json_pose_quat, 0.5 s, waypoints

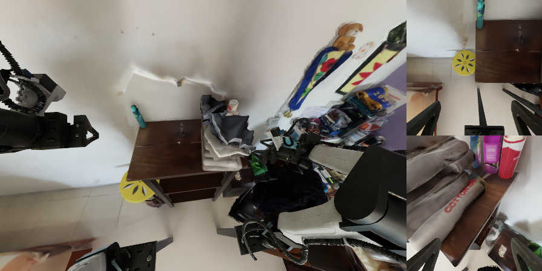R 324 -328 96, 67 55 -49, 58 -80 -10, 94. L 277 292 318, 51 1 -86, 1 -100 -1, 94. Camera 53 12 575, 60 -14 -79, -14 -99 6
{"right": {"position": [0.324, -0.328, 0.096], "rotation": [0.198, -0.829, -0.242, -0.463], "gripper": 0.094}, "left": {"position": [0.277, 0.292, 0.318], "rotation": [0.007, -0.964, -0.004, -0.265], "gripper": 0.094}}

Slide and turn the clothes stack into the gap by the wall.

{"right": {"position": [0.336, -0.316, 0.059], "rotation": [0.224, -0.758, -0.299, -0.536]}}
